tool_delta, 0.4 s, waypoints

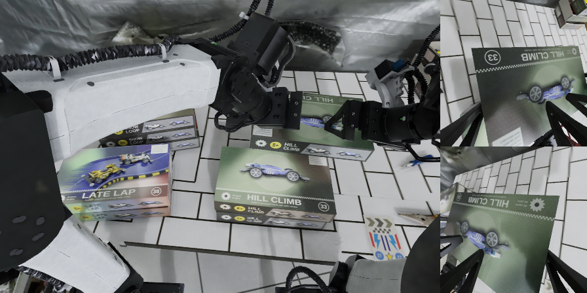R 251 396 371, -37 74 57, 92 37 12, 94. L 100 389 395, 46 79 42, 88 -33 -34, 94. Camera 558, -1 77 64, 100 1 0

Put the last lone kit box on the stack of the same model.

R446431485512497496500 L447507447488503499500
